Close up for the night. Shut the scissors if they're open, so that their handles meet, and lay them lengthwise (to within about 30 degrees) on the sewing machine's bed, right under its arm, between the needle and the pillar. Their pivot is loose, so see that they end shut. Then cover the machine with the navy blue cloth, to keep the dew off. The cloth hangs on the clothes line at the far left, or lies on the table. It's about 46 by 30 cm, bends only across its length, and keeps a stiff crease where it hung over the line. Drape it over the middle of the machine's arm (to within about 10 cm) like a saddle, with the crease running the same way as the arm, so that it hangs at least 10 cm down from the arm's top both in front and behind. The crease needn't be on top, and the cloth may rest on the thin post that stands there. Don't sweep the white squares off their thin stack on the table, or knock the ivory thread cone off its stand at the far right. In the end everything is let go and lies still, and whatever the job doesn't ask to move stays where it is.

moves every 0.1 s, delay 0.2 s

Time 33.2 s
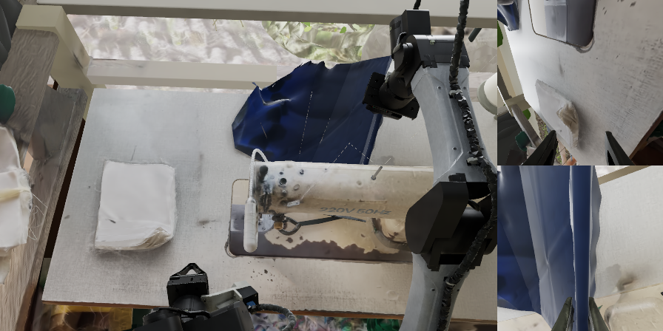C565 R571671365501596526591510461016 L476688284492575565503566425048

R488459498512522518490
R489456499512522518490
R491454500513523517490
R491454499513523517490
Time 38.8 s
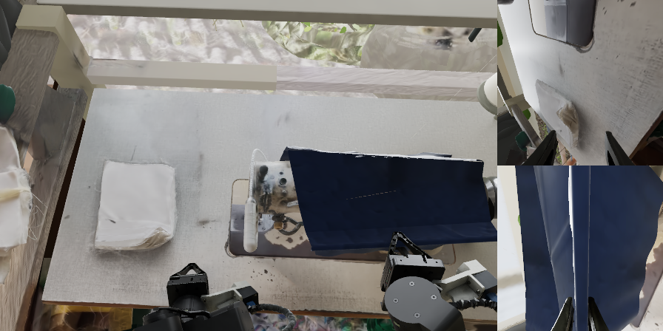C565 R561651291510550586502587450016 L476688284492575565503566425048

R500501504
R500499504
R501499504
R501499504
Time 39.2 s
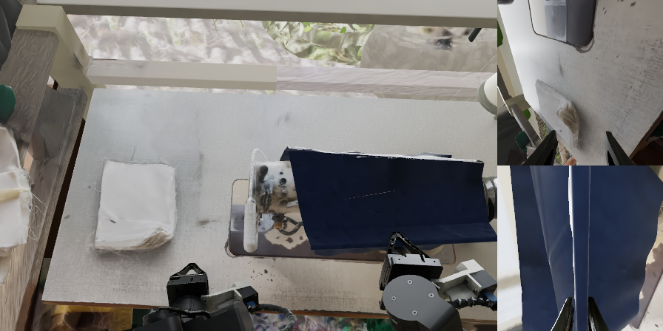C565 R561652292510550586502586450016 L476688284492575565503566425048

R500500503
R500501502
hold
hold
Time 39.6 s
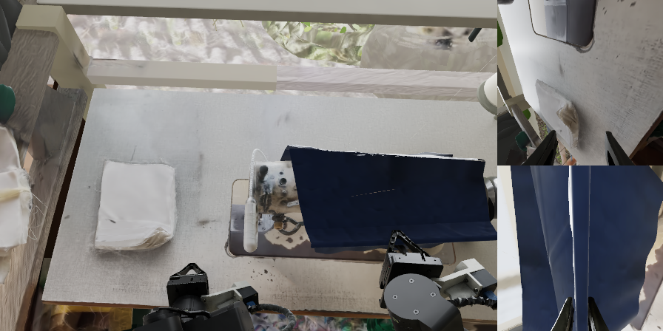C565 R561652292510549587502587451016 L476688284492575565503566425048

hold
hold
hold
R501500500500501499539
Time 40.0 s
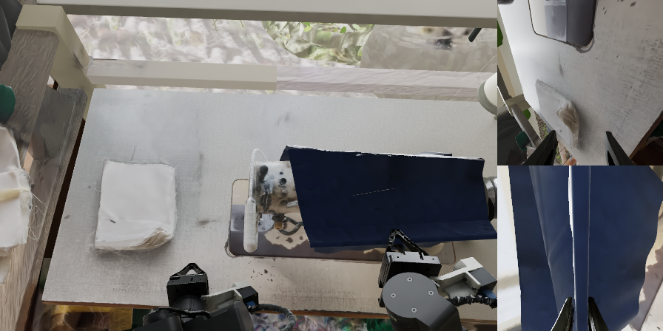C565 R561652293510549587502587450016 L476688284492575565503566425048

R501500500500501499539
R501500500500501499529
hold
hold
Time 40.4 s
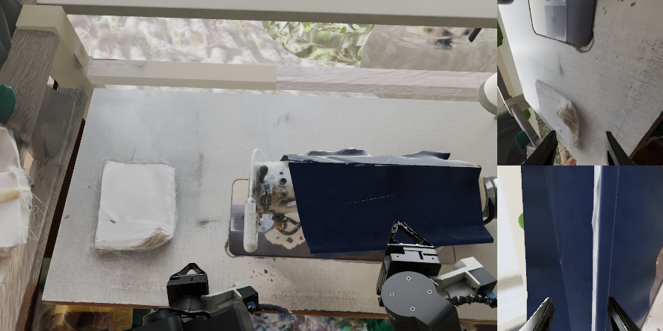C565 R561652293511549586503587450054 L476688284492575565503566425048

hold
hold
R500494490499497502500
R501488482498494504500
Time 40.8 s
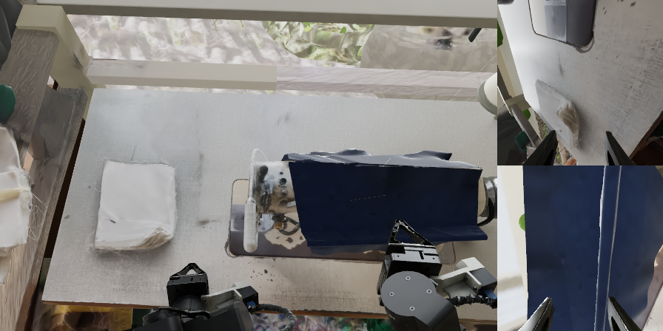C565 R562652293512549586503587451054 L476688284492575565503566425048

R502482474498491505500
R503479471497490506500
R501484469495489505500
R501487468494489504500
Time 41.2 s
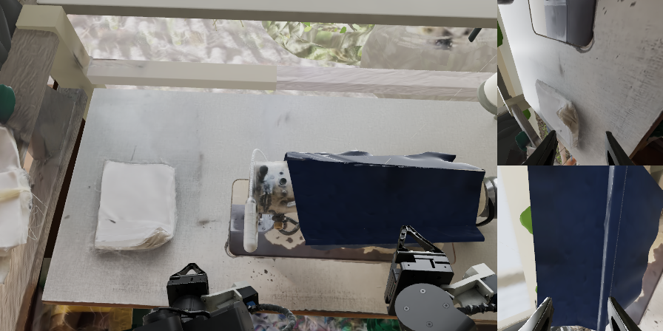C565 R562646288506548588502588452054 L476688284492575565503566425048

R500494476494491503500
R505500485496497501500
R509504492497501500500
R506503494
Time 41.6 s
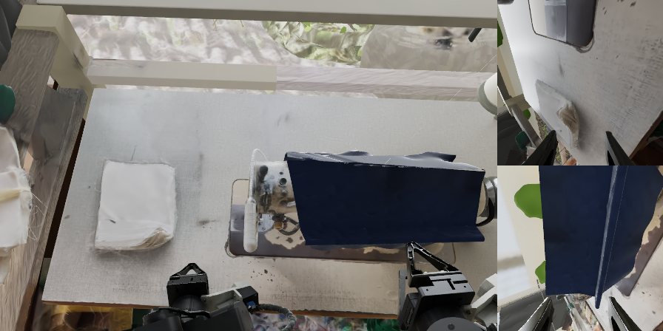C565 R561642281494551586504586449054 L476688284492575565503566425048

R504501496
R501501496
R499501497
R499500498
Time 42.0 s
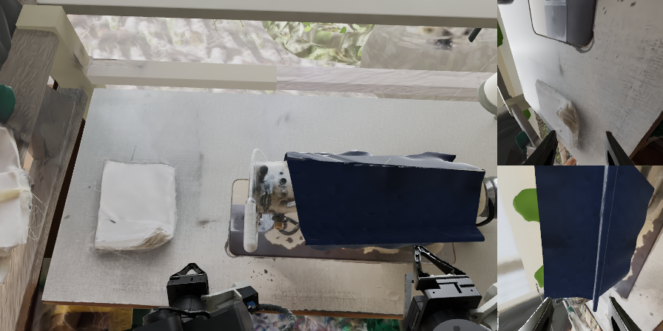C565 R563643280496552586503586448054 L476688284492575565503566425048

R499499499
R499498499
R499498500
R500498500
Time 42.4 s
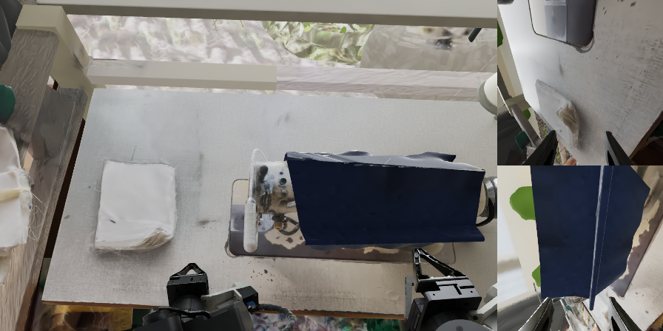C565 R563644280495553585504585447054 L476688284492575565503566425048

hold
hold
hold
hold
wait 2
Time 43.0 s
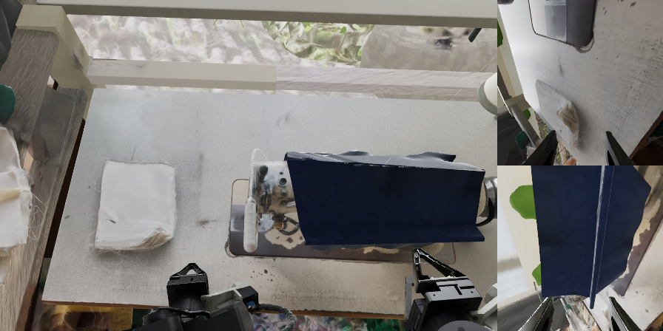C565 R562643280494553585504585447054 L476688284492575565503566425048

hold
hold
hold
hold
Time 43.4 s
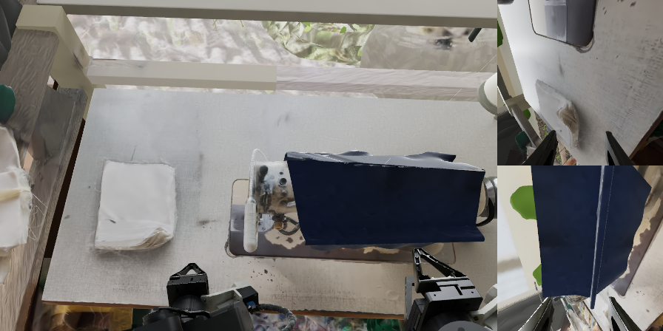C565 R563643280494552585504585448054 L476688284492575565503566425048

hold
hold
hold
hold
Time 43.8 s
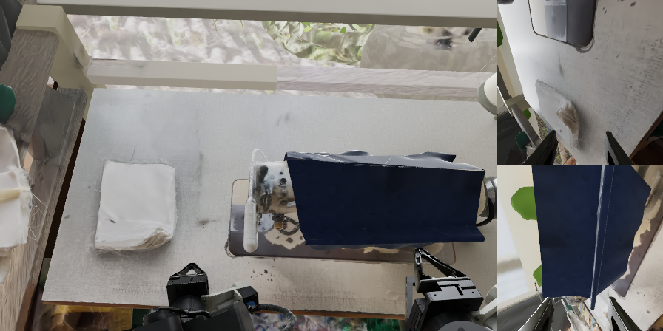C565 R563643280495552585504585448054 L476688284492575565503566425048

done
